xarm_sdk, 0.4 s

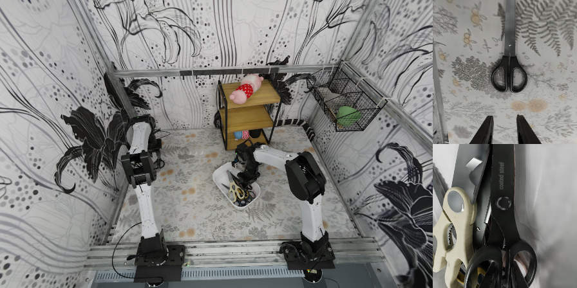R 291 -83 42, -20 14 -97, 54 -81 -22, 16. L 463 404 102, -2 10 -100, 20 -97 -10, 24. Camera -128 55 874, 65 0 -76, -2 -100 -3
right.set_servo_cartesian([290.7, -82.7, 41.9, -167.1, 4.9, 34.8])
right.set_gripper_position(153)
left.set_servo_cartesian([463.3, 403.8, 102.4, -174.3, -0.3, 11.8])
left.set_gripper_position(229)

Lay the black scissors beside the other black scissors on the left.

right.set_servo_cartesian([281.8, -89.0, 73.1, -167.5, 3.9, 34.9])
right.set_gripper_position(0)
left.set_gripper_position(223)
